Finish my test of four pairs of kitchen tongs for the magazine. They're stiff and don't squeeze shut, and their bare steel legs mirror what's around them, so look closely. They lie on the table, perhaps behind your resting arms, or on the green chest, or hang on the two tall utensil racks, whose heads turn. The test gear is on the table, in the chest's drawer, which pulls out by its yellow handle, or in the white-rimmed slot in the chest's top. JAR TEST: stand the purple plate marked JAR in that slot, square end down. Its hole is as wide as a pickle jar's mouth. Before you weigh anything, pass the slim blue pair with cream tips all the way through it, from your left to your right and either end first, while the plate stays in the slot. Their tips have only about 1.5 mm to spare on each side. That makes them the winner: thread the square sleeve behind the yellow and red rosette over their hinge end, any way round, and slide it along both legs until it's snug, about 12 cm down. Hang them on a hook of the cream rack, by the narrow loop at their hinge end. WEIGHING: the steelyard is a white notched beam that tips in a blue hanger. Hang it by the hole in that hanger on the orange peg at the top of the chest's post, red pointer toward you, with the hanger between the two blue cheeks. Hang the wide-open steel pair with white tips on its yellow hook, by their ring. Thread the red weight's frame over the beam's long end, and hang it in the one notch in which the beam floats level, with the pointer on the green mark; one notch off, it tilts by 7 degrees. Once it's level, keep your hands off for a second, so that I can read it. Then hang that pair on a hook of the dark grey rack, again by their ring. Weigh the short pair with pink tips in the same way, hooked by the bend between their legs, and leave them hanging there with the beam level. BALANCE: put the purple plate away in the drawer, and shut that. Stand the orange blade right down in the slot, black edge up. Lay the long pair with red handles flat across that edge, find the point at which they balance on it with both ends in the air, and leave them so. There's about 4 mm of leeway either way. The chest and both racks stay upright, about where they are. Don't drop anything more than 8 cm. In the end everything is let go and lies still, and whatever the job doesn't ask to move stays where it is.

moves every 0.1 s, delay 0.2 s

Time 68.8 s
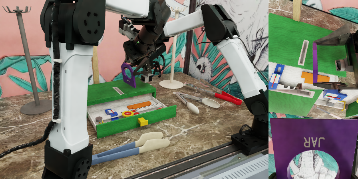C523 R495560443426541447560506420080 L498545432467564570578477558035

R500503500 L493518515
R500503500 L496515513
R500503500 L499511511
R500503500 L498511511
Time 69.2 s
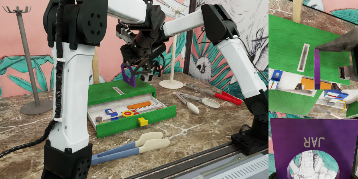C523 R494559443426541447560506420080 L495549437465563569577477560035

R500503500 L497512509
R500503500 L498511507
R500503500 L498510506
R500503500 L498510506
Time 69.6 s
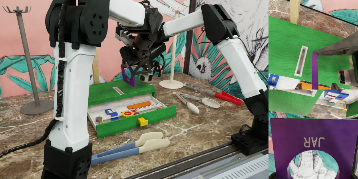C523 R494559443426541447560507421080 L494551440466563570577476559035

R500503500 L497511506
R500503500 L497511505
R500503500 L499509504
R500503500 L500507502
